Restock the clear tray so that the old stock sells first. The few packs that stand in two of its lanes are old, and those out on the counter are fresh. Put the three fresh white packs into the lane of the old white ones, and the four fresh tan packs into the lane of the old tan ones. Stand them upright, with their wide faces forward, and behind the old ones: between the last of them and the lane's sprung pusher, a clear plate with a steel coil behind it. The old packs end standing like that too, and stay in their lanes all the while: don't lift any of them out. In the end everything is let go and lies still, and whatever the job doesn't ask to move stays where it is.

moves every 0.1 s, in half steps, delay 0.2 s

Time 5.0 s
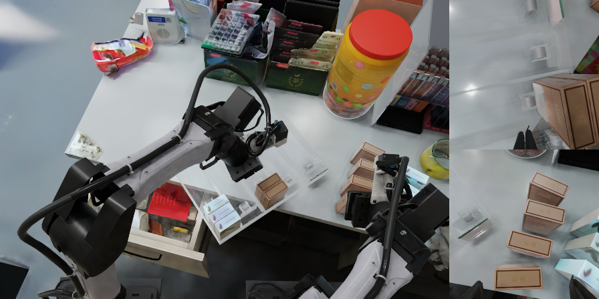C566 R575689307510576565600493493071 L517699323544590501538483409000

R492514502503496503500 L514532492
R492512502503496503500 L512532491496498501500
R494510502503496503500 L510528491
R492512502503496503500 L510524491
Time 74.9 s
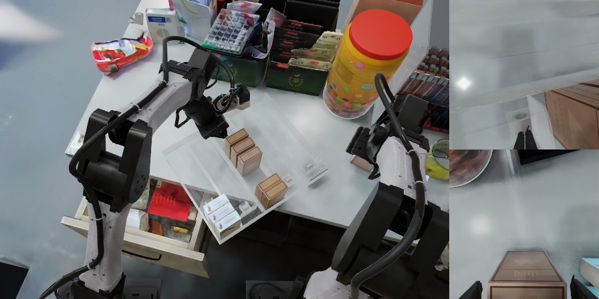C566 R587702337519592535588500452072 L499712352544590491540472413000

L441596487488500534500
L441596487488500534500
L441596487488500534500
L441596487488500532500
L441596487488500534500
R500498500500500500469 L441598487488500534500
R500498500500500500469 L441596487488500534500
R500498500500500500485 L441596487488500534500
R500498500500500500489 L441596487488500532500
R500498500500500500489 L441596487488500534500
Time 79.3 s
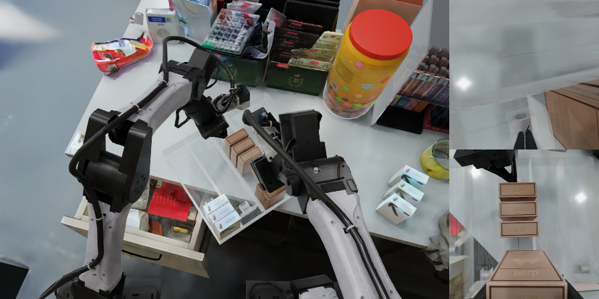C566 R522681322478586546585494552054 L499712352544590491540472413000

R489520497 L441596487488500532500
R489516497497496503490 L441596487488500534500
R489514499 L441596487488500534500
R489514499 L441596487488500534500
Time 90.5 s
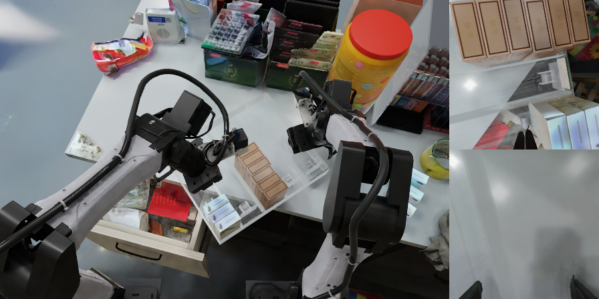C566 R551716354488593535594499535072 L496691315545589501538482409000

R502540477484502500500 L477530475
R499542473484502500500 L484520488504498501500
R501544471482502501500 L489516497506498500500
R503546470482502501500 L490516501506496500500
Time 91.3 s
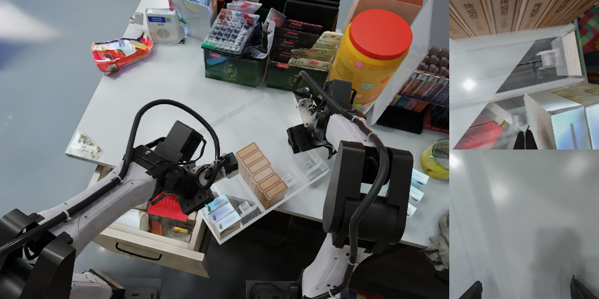C566 R551716354488593535594499535072 L492704308545589502539483409000

R502550468480502501500 L493510506
R502550467480502501500 L491514504
R500550467480502501500 L493512504
R500550467480502501500 L493506504
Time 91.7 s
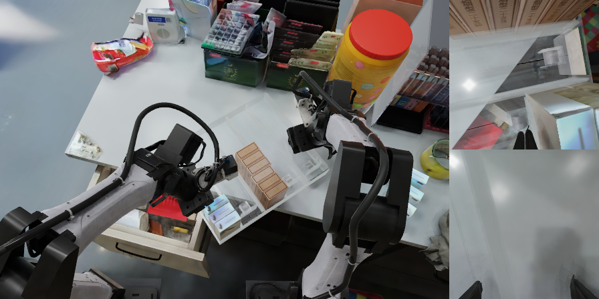C566 R551716354488593535594499535072 L491706308545589502539483409000

R500550467480502501500 L493500504
R502550467480502501500 L493498506
R502550467480502501500 L495496505
R500550467480502501500 L495496505
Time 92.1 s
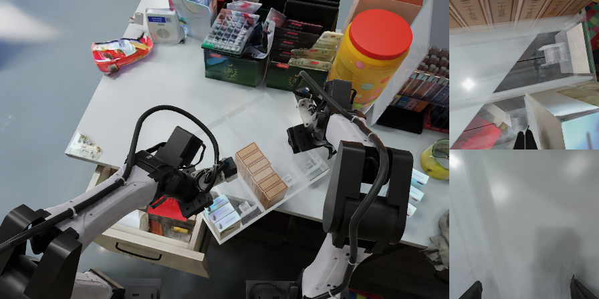C566 R551716354488593535594499535072 L491708307545589502539482410000

R500550467480502501500 L495496505
R500550467480502501500 L494496508
R502550467480502501500 L494496508
R502550467480502501500 L496496507
R500550467480502501500 L495496505
R500550467480502501500 L495496505
R500550467480502501500 L494496508
R502550467480502501500 L494496508
R502550467480502501500 L495496505
R500550467480502501500 L495496505
R500550467480502501500 L496496507
R502550467480502501500 L494496508
R502550467480502501500 L496496507
R500550467480502501500 L495496505
R500550467480502501500 L495496505
R500550467480502501500 L494496508
R500550467480502501500 L494496508
R502550467480502501500 L496496507
R502550467480502501500 L495496505
R500550467480502501500 L495496505
R500550467480502501500 L494502510501498502500
R500550467480502501500 L495508514497498505500
R502550467480502501500 L495516512493498506500
R502550467480502501500 L497514511495498505500
R500550467480502501500 L497510513497498505500
R500550467480502501500 L497512511495498505500
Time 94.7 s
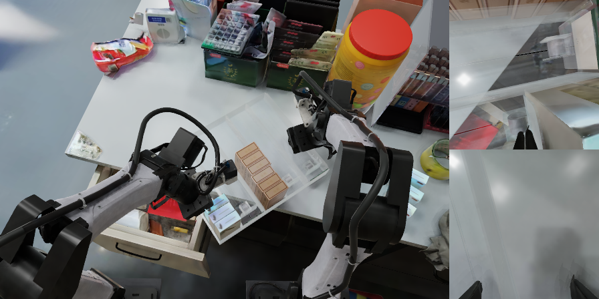C566 R551716354488593535594499535072 L491712306542591497539479410000

R500550467480502501500 L483526498491498513500
R502550467480502501500 L470542487488498518500
R502550467480502501500 L458542497491498521500
R500550467480502501500 L450542505490498523500
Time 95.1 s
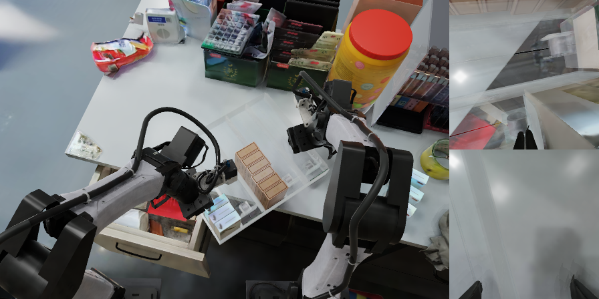C566 R551716354488593535594499535072 L490712306542591495540477411000

R500550467480502501500 L445540519493498522500
R500550467480502501500 L439540535497500521500
R502550467480502501500 L427544546498500525500
R502550467480502501500 L423544553498502525500
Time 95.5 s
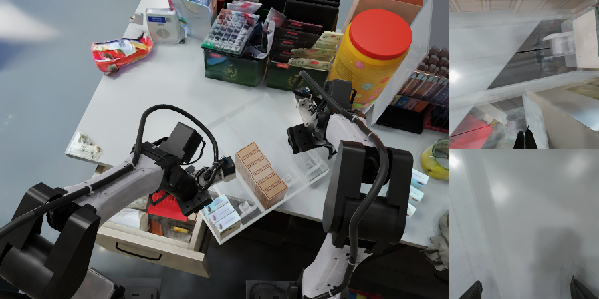C566 R551716354488593535594499535072 L489712308544589491540472413000

R500550467480502501500 L421548554501502527500
R500550467480502501500 L419550552501504527500
R502526485490502501500 L418554550499506529500
R503502503500500500500 L418556550497506530500
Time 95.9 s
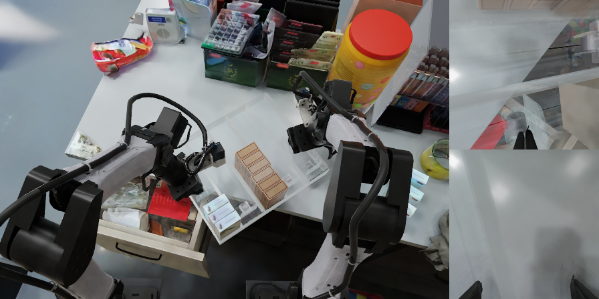C566 R551716354488593535594499535072 L484712316544589490541470414000

R502504501 L430556533499506529500
R505476511504500499500 L434556525499506527500
R506450523508500498500 L436558523497506528500
R509422535514502496500 L433560530497506528500
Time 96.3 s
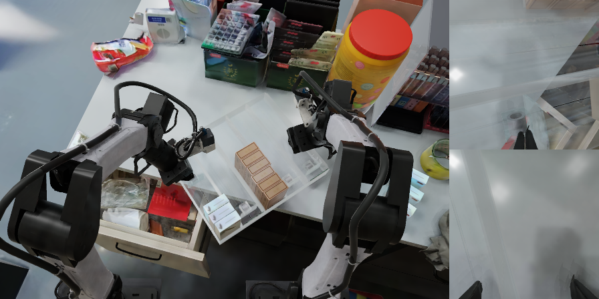C566 R551716354488593535594500535072 L479712324544589491542471414000

R510424539517502495500 L441560520497506528500
R513408528515502496500 L444560515495506528500
R515404511510504497500 L442560515495506528500
R517392508508504498500 L439560520494506526500
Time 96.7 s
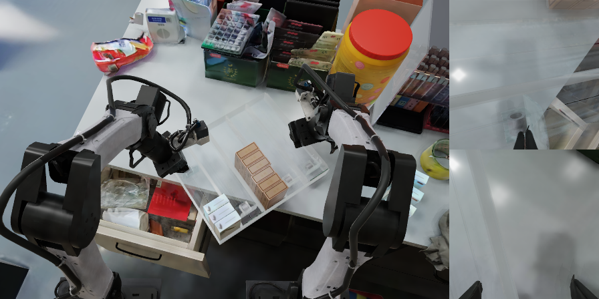C566 R551710356488592536594498535072 L476712329544589492542471414000

R533398491510508497500 L442562521494506526500
R549416473509512496500 L445562519494506526500
R553438459505514497500 L448562514494506526500
R555454450507524496500 L452562504494506526500
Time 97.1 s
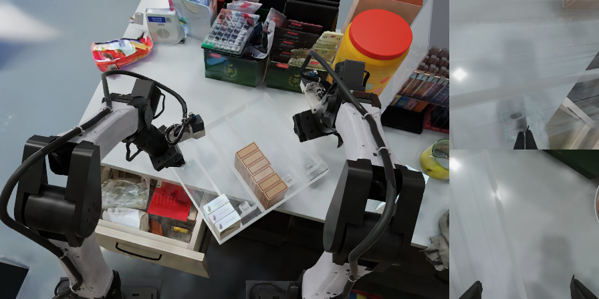C566 R553698353489592536594499533072 L473712333544589492542471414000

R555472440509536496500 L456562497494506526500
R559476435511544495500 L459562494493506527500
R566472437515552494500 L459562494493506527500
R573474438515556496500 L459562494493506527500
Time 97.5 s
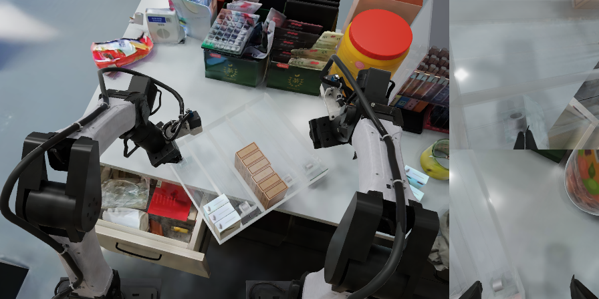C566 R560691345494591542597496523072 L472712335544589492542472414000

R574478435515556496500 L459562492494506526500
R573484433514556496500 L459562492494506526500
R571488432514556496500 L459562492493506527500
R573490431514556496500 L459562492493506527500
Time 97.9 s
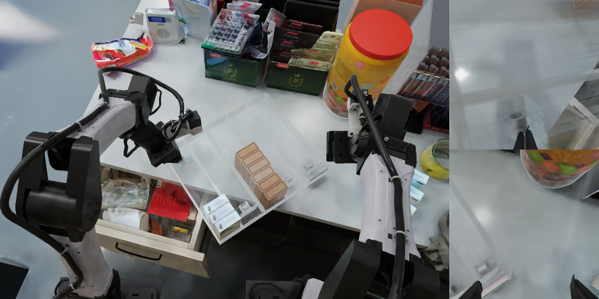C566 R569687335507586551600493498072 L472712335544590492542472414000

R573492431514558496500 L459562492494506526500
R572494429514558496500 L459562492494506526500
R572496429515556496500 L459562492493506527500
R572498427515556496500 L459562492493506527500
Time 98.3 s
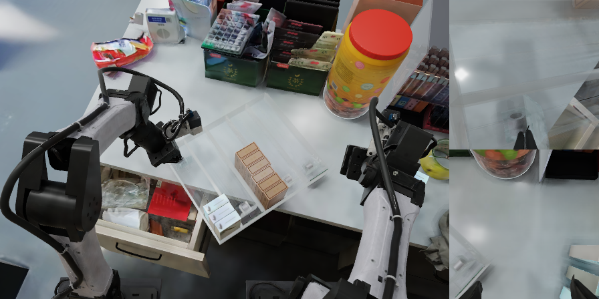C566 R579686325521581555596493473072 L472712335544590492542472414000

R570502426514556498500 L459562492494506526500
R566506429514550498500 L461562492494506526500
R560508437512544499500 L461562492493506527500
R548508446508534500500 L459562492493506527500
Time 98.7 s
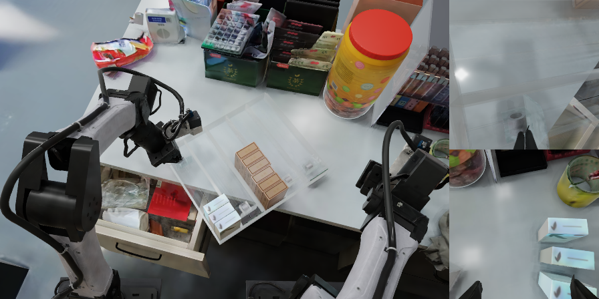C566 R589686314537575555586495448072 L472712335544590492542472414000

R535514462504522501500 L459562492494506526500
R526518473501512502500 L459562492494506526500
R517522479499506502500 L459562492493506527500
R512522484 L459562492493506527500
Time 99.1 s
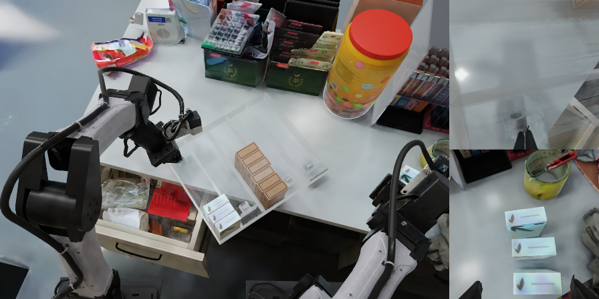C566 R596688306546572552576497436072 L472712335544590492542472414000

R511524487495500505500 L461562492494506526500
R510524489495500505500 L459562492494506526500
R510522489495500505500 L459562492493506527500
R510520489 L461562492493506527500
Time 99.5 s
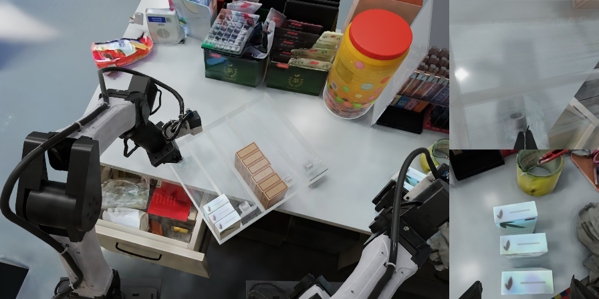C566 R597691304546573551576498435072 L472712335544590492542472414000

R510518489 L459562492494506526500
R506514492 L459562492494506526500
R505510495 L461562492493506527500
R507508494 L459562492493506527500
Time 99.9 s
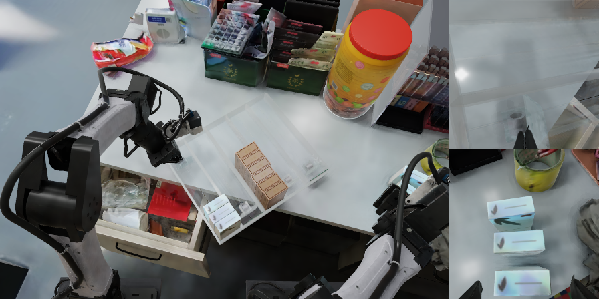C566 R598693303545574551576498435072 L472712335544590492542472414000

R507508494 L459562492493506527500
R505508495 L459562492494506526500
R505506495 L459562492494506526500
R505506495 L459562492493506527500
R505506495 L461562492493506527500
R505506495 L459562492493506527500
R505506495 L459562492494506526500
R505506495 L459562492494506526500
R505504497 L459562492493506527500
R503502497 L461562492493506527500
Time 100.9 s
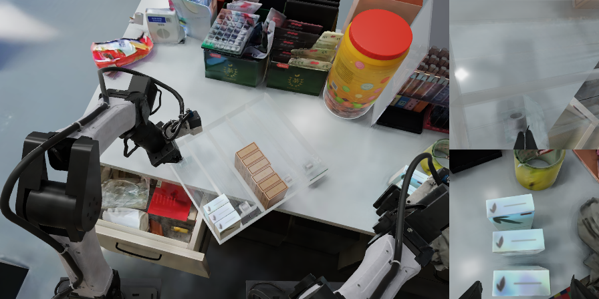C566 R598694303544574550576498435072 L472712335544590492542472414000

L459562492494506526500
L459562492493506527500
L461562492493506527500
L459562492494506526500
R499510504498498501500 L459562492493506527500
R494520510497496503500 L461562492493506527500
R492522508497496503500 L459562492493506527500
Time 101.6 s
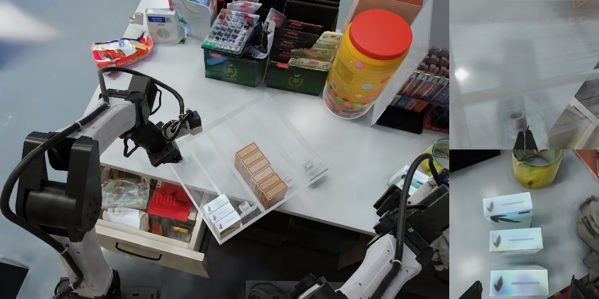C566 R599694303544575550576498435072 L472712335544590492542472414000

R491524504495496505500 L459562492493506527500
R493522504 L459562492494506526500
R493522504 L459562492494506526500
R493516504 L461562492493506527500
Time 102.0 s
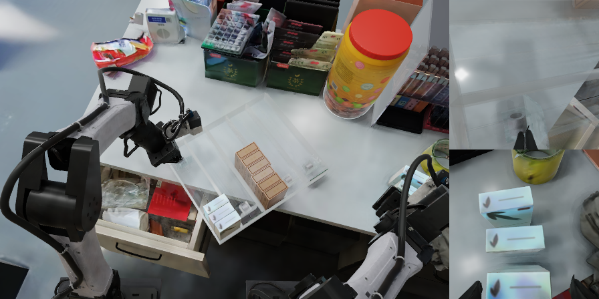C566 R599698303543576549576499435072 L472712335544590492542472414000

R493514504497498503500 L461562492493506527500
R493516504 L459562492493506527500
R493518504497498503500 L459562492493506527500
R495518503 L461562492494506526500
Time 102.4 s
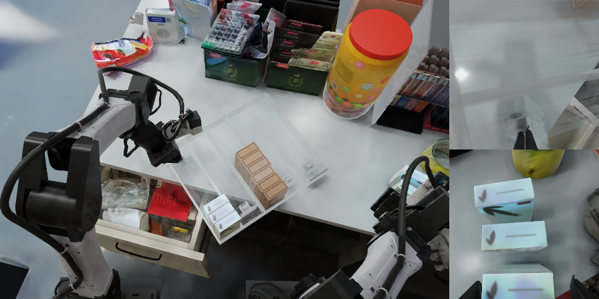C566 R599700303542577548576499435072 L472712335544590492542472414000

R495512503 L461562492494506526500
R495506503 L459562492493506527500
R495502503 L459562492493506527500
R495502503 L459562492493506527500
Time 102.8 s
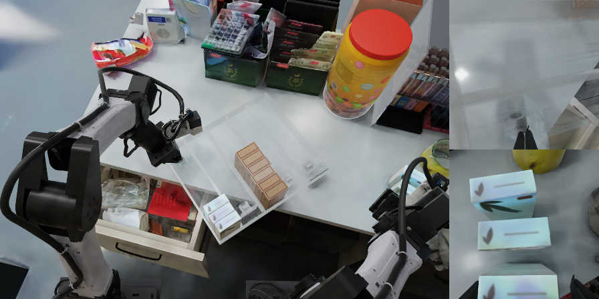C566 R598702303541578547576500435072 L472712335544590492542472414000

R495502503 L461562492494506526500
R495502503 L461562492494506526500
R495502503 L459562492493506527500
R497502503 L459562492493506527500
L459562492494506526500
L459562492493506527500
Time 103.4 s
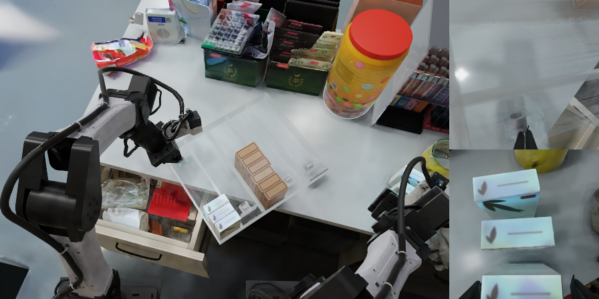C566 R598702303540578548577500436072 L472712335544590492542472414000

L459562492493506527500
L461562492494506526500
R500500500498500501469 L461562492493506527500
R500500500498500501469 L459562492493506527500
R502500499500500500485 L459562492493506527500
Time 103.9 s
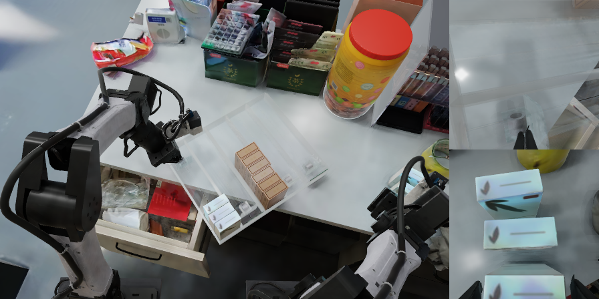C566 R598702304540578548577500436065 L472712335544590492542472414000

R502498499500500500488 L461562492493506527500
R500498500500500500488 L459562492494506526500
R502498499500500500488 L459562492494506526500
R513454501505504495490 L461562492493506527500
R521408503509504487490 L461562492493506527500
R505368503511506487490 L459562492493506527500
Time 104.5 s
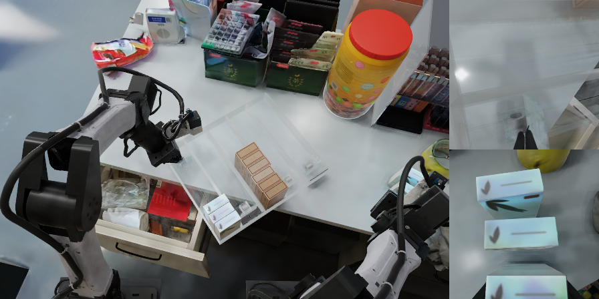C566 R597702303540578548577500436055 L471712335544590492542472414000

R490338509512504484490 L459562492493506527500
R457350511513496486490 L459562492493506527500
R437368519513486488490 L461562492493506527500
R428398517513478493490 L461562492493506527500
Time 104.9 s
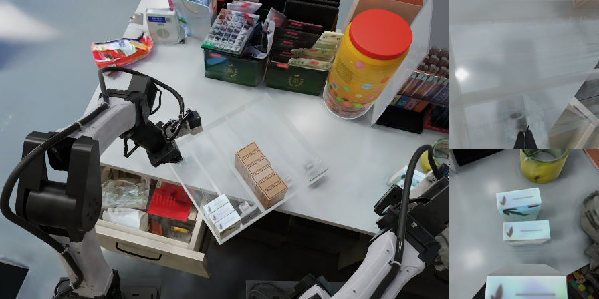C566 R594687303540578548578499437055 L471712335544590492542472414000

R432416516513474493490 L461562492493506527500
R436430515511474495490 L461562492493506527500
R430436516511472495490 L459562492493506527500
R424438518511470495490 L461562492493506527500
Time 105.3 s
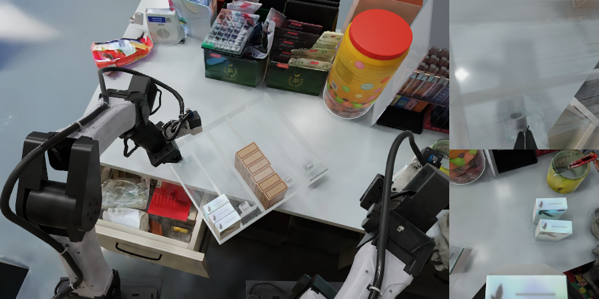C566 R581675304535576554585499447055 L471712335544590492542472414000

R420440517512468497490 L459562492493506527500
R420444519512470499490 L461562492494506526500
R420450519512470499490 L461562492493506527500
R424456518510474499490 L461562492493506527500
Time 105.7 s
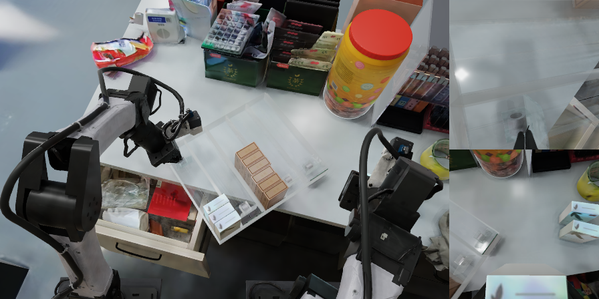C566 R567670307524575561594499465055 L471712335544590492542472414000

R426460519510476499490 L461562492493506527500
R427464521508476500490 L461562492493506527500
R431466522509478502490 L459562492493506527500
R433468522509478502490 L459562492493506527500
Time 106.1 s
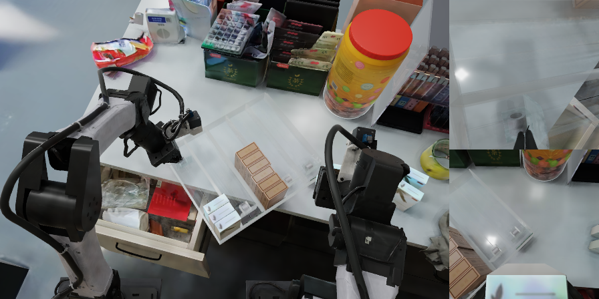C566 R552668310510574566599500485055 L471712335544590492542472414000

R429472521509478502490 L461562492493506527500
R427474521507478502490 L461562492493506527500
R428486519504478501490 L459562492493506527500
R432494516504478501490 L461562492493506527500
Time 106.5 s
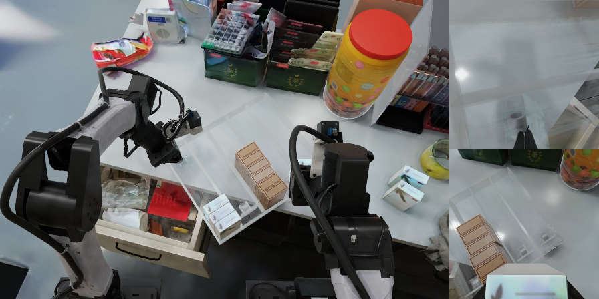C566 R537667313495574567600501506055 L471712335544590492542472414000

R433502513502478501490 L461562492493506527500
R430508510500476500490 L459562492493506527500
R425514507500472500490 L459562492493506527500
R435514505500476500490 L461562492493506527500
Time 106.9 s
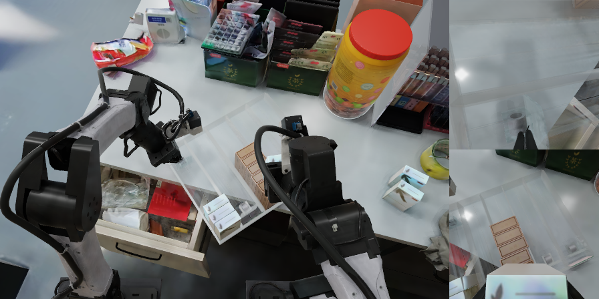C566 R525668316485574566598501521055 L471712335544590492542472414000

R435512505500476500490 L461562492493506527500
R428510509502472501490 L459562492493506527500
R428512509502472499490 L461562492493506527500
R426518509500474500490 L461562492493506527500
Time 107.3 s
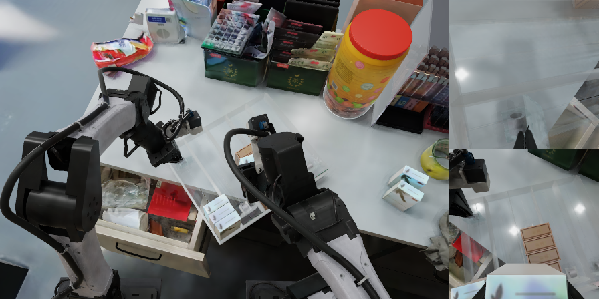C566 R513671317475574562593501537055 L471712335544590492542472414000

R424522510500474500490 L461562492493506527500
R422524510502476499490 L461562492493506527500
R427534507499484498490 L461562492493506527500
R437538506499492498490 L461562492493506527500
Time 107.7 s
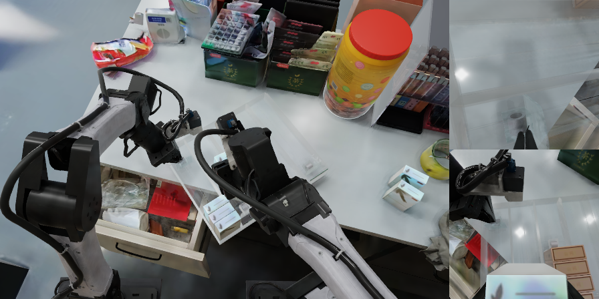C566 R500674320466573559587501549055 L471712335544590492542472414000

R452538506 L459562492493506527500
R467532509500506500490 L459562492493506527500
R481520507500508500490 L461562492493506527500
R491518504500506500490 L461562492493506527500
